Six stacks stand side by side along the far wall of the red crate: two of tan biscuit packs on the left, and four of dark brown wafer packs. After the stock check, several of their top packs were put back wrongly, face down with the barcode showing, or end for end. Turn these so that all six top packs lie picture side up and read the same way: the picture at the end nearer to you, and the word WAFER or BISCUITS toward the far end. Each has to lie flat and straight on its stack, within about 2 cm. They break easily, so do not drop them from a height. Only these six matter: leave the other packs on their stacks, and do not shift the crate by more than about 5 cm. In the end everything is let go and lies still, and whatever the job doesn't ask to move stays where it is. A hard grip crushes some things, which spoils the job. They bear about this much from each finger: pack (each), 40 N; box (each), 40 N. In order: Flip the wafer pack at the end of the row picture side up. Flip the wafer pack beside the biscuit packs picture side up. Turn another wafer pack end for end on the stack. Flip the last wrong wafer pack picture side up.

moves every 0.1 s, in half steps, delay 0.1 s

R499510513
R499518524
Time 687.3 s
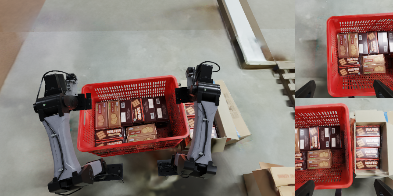C562 R544669344496590544600501507092 L422665335495587549600501508092

R494550557498498501500
R487574585498496501500
R470610604497494499495
R459628613500494500495
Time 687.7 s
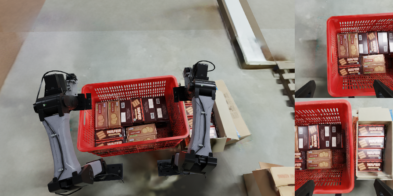C562 R542678350494592539600503509091 L422665335495587549600501508092

R448638603504494499493
R447642597507496500495
R442646583511498498500
R442650576513498498500
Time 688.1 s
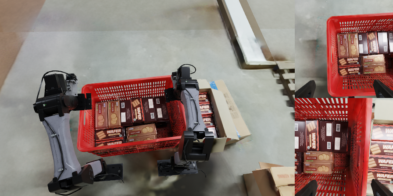C562 R533704361491594532599504516083 L422665335495587549600501508092

R446654567516500499500
R451656561519504500500
R463660560523508499500
R470660560526510500500
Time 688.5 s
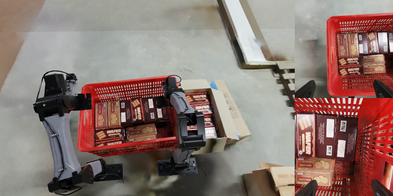C562 R524733364491595529598504519083 L422665335495587549600501508092

R488654565528514499500
R501646571531516499500
R508618571526514500500
R508596564521512498500
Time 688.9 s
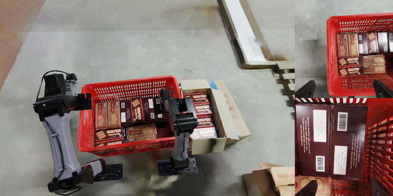C562 R522762367493595532599502515083 L422665335495587549600501508092

R506558553516510499500
R503534548512506500500
R501506545512506500500
R501498538512504500500
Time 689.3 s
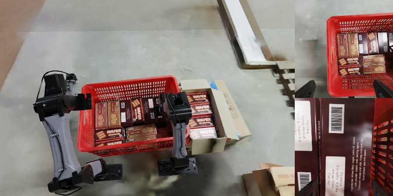C562 R522775370494594534599502513083 L422665335495587549600501508092

R502498525507504500500
R503500519504504499500
R504502517
R504502517
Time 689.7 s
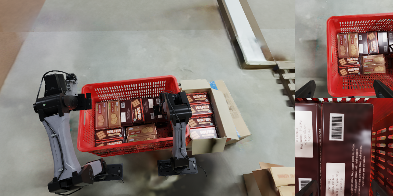C562 R522774372494593537599502513083 L422665335495587549600501508092

R502502513
R503500508
R503500505
hold
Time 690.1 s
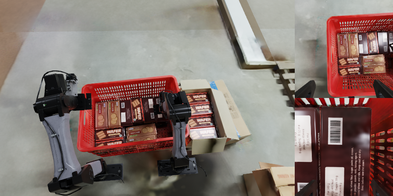C562 R522774373495593537599501511083 L422665335495587549600501508092

hold
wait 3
R502508499
R503516501497500499500
R504526499494500499500
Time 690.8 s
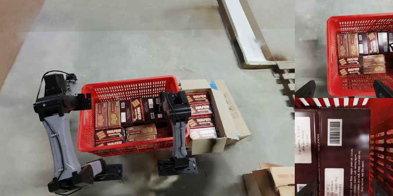C562 R522775374495592538599501511083 L422665335495587549600501508092

R503532501493500497500
R503532498493500497500
R502528496494500499500
R501518494
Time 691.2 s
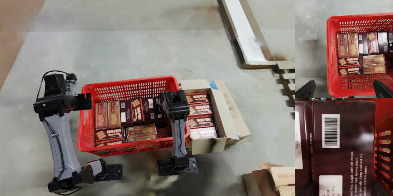C562 R523780374496594535599500511083 L422665335495587549600501508092

R501508497
hold
hold
hold
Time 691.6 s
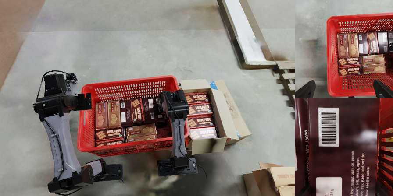C562 R523781374496594534599500511083 L422665335495587549600501508092

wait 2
R499500498498500501495
R499500498498500501495
R499500498498500501490
R501500497497500499490
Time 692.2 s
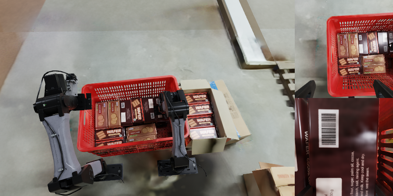C562 R523781374496594534599500511078 L422665335495587549600501508092

R501500497497500499490
R501500497497500499495
R501500497497500499495
R499486496500500500495 L502504511502498496500
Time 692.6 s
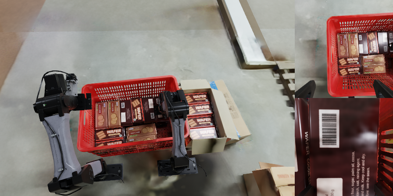C562 R523781374496594534599500511077 L422665335495587549600501508092

R499472496503500501505 L503508522504494492500
R499442496510500501500 L512520552512488478500
R499410496516500502500 L521534579517480465500
R488376496524500511500 L540548608524476446500
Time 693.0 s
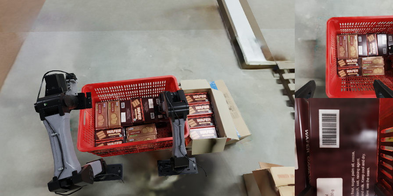C562 R523780373496594534599500511077 L422666337496586551599498512092

R477352508529502519500 L553552625528472434500
R446348502528506539500 L567552628529470421500
R421354489521506558500 L575548628531470413500
R399368473509508576500 L581548617527470406500
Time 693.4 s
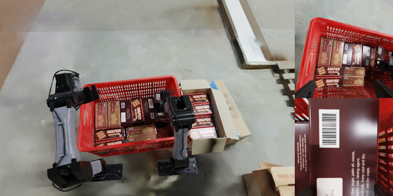C562 R521761373489589545599508508077 L428679351513581557591468526092

R387378466502506587500 L583544608525472403500
R382382465492508594500 L584542595518476397500
R377382466485508598500 L585542585514478393500
R378378475479508602500 L581540569506482389500
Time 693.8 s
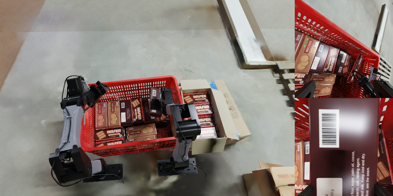C562 R509746370462579548590543500077 L438693364536568564563432538092

R380372478473506604500 L579538555502484386500
R387366493464506605500 L577532538494490385500
R391354509460506607500 L576528524489494385500
R401342527458504604500 L593500506492508400500
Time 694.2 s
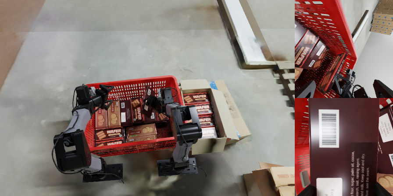C562 R496735367435564540562576478077 L448708369558548566513415550092

R410348528455500599500 L610474490497520418500
R427368512457492583500 L613442483508528447500
R441386493461486571500 L606430479515532468500
R455406482475482553500 L575442479515526483500
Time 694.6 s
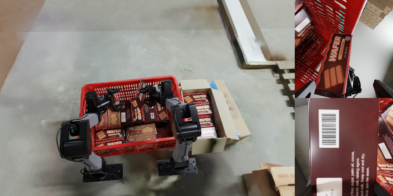C562 R486719373415541533524586454077 L463710368575528560485419556092

R464418481486482540500 L553460479511520491500
R471434485499484527500 L530470483508512495500
R476446489508486519500 L520476487508510495500
R481452493513486516500 L514476488509508496500
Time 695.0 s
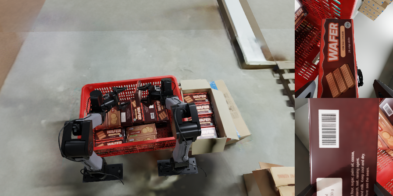C562 R483713371409532527512581442077 L470707367580523555485418556092

R482454495516486513500 L511478488508508497500
R482456495518486512500 L511480488508508497500
R482456495518488510500 L511482488508508497500
R486462497515490509500 L511482491506506498500
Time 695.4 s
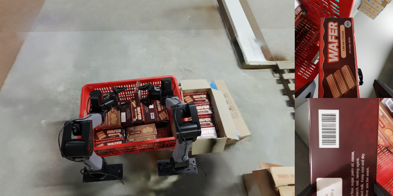C562 R482712371408530525510581442077 L470706366581522555485418555092

R488470496513492506500 L507484493506504498500
R492478498509494503500 L505490497
R496486498506498501500
R500490500
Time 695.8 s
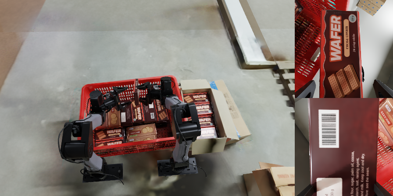C562 R480708370406525523510584446077 L471704365582519554486416552092

R502494499
R502496499 L498504501
R502496499 L500504500
R502496499 L498504501
L498504501
hold
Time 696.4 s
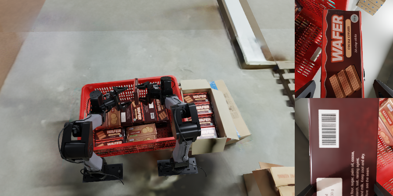C562 R480707370406525523509585447077 L471704365582519553486416552092

hold
R500506500
R500506500
R502506499
R502506499 L509502499498502501500
R502506499 L518500498498504501500
R502506499 L530498495500508500500
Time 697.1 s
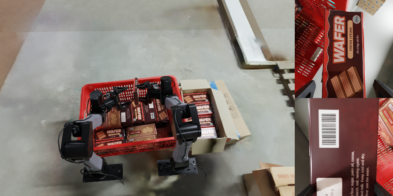C562 R480707370406524523509585448077 L472704365583519553486416552092

R502506499 L537494495500510500500
R502506499 L539490494503512501500
R501504497 L539486494503512501500
R501506497 L534484497504510499500
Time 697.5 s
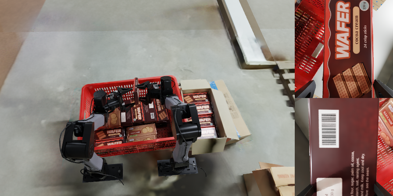C562 R480707371406525523510585448077 L478704363586519548489416553092

R501504497 L528482499504508499500
L518482502504506499500
L511482505
L507482507504502499495
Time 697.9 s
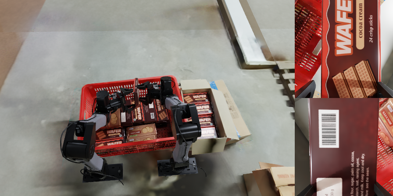C562 R480707370406525523510585448077 L481704361587519545491416553092

L507482507504502499495
L507484507504502499490
L507484507504502499490
L508486504503502501490
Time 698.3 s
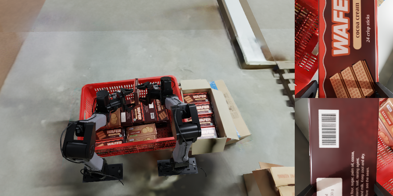C562 R480708370406525523510584447077 L481703362587518545491415553082

L504492502503502501490
L499496503501500502490
L499496503501500502490
L498496501501500502495
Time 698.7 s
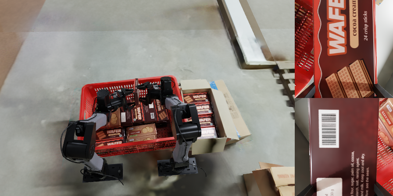C562 R480708370406526523510584447077 L482702362588518545491415552076

L498496501503500501495
L498496501503500501495
L498496501503500501505
L498496501
L498496501
L498496501
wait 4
R498500501503498501516
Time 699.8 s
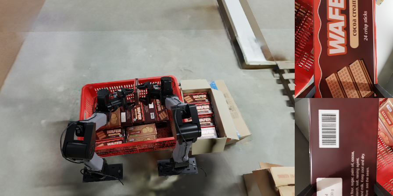C562 R480708370406526523510584447077 L482702362588518544491415553076

R498500501503498501516
R498500501501500502511
L498496501
L501494502
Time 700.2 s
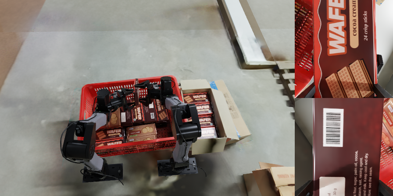C562 R480707370406525524510585449091 L482702362588519544492415553076

R499506498 L501494502
R511504495496504501500 L501494502
R523500492496506501500 L499494503
R557492482497516499500 L500494500
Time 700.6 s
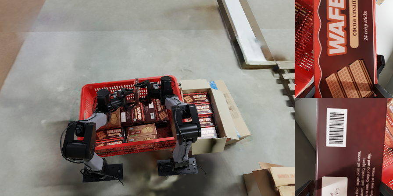C562 R480706371406524524509586450091 L482702362588519544492415553076

R586486475497524499500 L500496500
R625480487501538502500 L500496500
R643478502502544503500 L500496500
R646480519502548503500 L510504508502498503500
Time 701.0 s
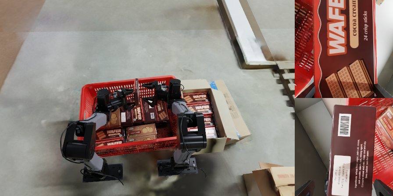C562 R494701368410523537502588452091 L482702362588519544492415552076

R643478533503550505500 L520512516503498508500
R641474539506550506500 L553530518507498522500
R643474543506550506500 L583550520510500537500
R642476538504550507500 L608576501513504556500
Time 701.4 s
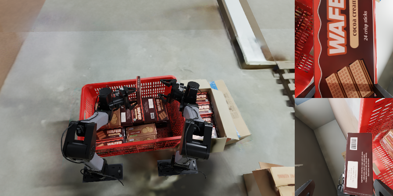C562 R517695373421518559489590458091 L488700363588519543496412547076

R640476535506550506500 L617598485516504571500
R623476527506544506500 L607622477517504584500
R606480519505540504500 L593636477521504594500
R578486513502532503500 L567654492522500603500
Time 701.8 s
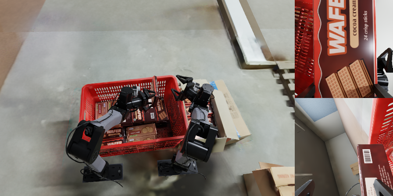C562 R536691378435513575478591465091 L511704358586535538523408531076

R560492508501526502500 L546670501522498610500
R540498507500518500500 L520684513521496616500
R530500506500516500500 L503690519519494617500
R525504505498514501500 L483696525516494616500
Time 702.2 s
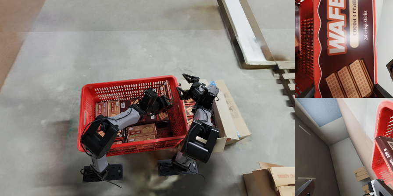C562 R542689378441511580474591469091 L527720357567562541561423516076

R523504506498512501500 L468698528516494616500
R522506505497512499500 L453698524512494609500
R522508505497512499500 L443696518510494603500
R519508504497512499500 L434678510505492588500
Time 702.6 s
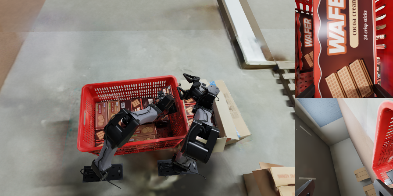C562 R543689379442510581474591469091 L532744362536580548589454509076

R514508503497508499500 L433660503502492575500
R506506501 L433624496500494558500
R502506499 L440596492498494544500
R499504498 L444568487497494535500
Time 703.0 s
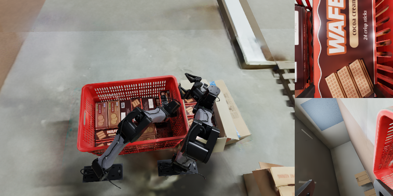C562 R546689379446511583473591470091 L530762364517585549597476509076

R498504497 L451554487498494530500
L451550484498494530500
L449552484496494531500
L450552482495494529500
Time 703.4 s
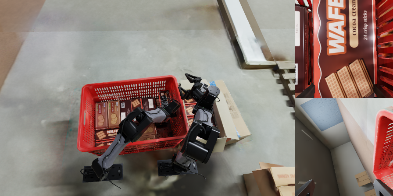C562 R546689379446511583473591470091 L530763365515585550597478509076

L449552481495494529500
L451550480494496528500
L460534483497496521500
L475514490499498513500
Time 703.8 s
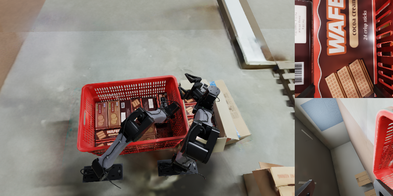C562 R545689379446511583473591470091 L526769364507587549599487510076

L486502497502498506500
L492500498
L495502496
L497502495
